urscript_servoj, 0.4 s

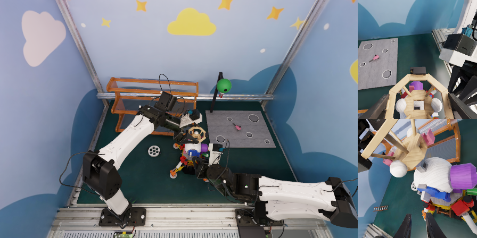R joints 74 61 41 -8 37 60, 184 -17 218, 77 50 -41, 19 -78 -59, 18. L joints -31 95 92 -50 53 46, 263 -13 301, -10 -87 -48, -99 12 0, 78. Camera -138 74 882, 64 -2 -77, 0 -100 2
servoj([1.2980, 1.0573, 0.7079, -0.1446, 0.6519, 1.0502]) # right
rq_move(204) # right
servoj([-0.5416, 1.6529, 1.6047, -0.8706, 0.9293, 0.8074]) # left
rq_move(42) # left

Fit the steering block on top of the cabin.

rq_move(203) # right
servoj([-0.5375, 1.6544, 1.6069, -0.8890, 0.9031, 0.8123]) # left
rq_move(87) # left
